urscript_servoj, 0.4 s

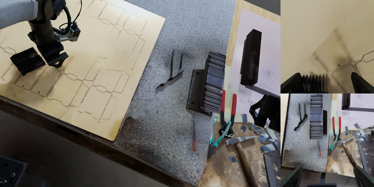R joints -12 76 98 -83 -6 -11, 275 -354 312, 48 0 -88, 0 -100 0, 92. L joints -4 116 88 -60 0 33, 389 283 55, 4 -1 -100, -60 -80 -1, 92. Camera 1 -7 726, 47 -6 -88, 25 -95 20
servoj([-0.2122, 1.3342, 1.7160, -1.4563, -0.0977, -0.1861]) # right
rq_move(0) # right
servoj([-0.0671, 2.0283, 1.5430, -1.0503, 0.0061, 0.5709]) # left
rq_move(0) # left

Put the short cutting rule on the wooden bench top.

servoj([-0.0630, 2.0316, 1.5104, -1.0658, 0.0073, 0.5560]) # left
